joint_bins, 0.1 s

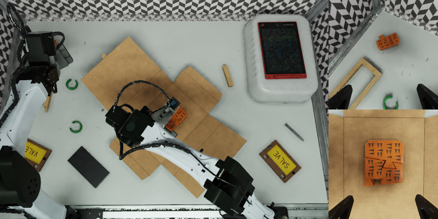R joints 56 133 117 -78 26 100, 303 10 65, 31 -31 -90, -69 -73 2, 90. L joints 1 114 90 -28 -25 -23, 514 383 128, 54 42 -73, 56 -83 -7, 91. Camera 155 7 851, 25 -1 -97, -1 -100 1

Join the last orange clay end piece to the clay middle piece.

128 128 128 128 128 128 251 127 139 135 135 121 121 255
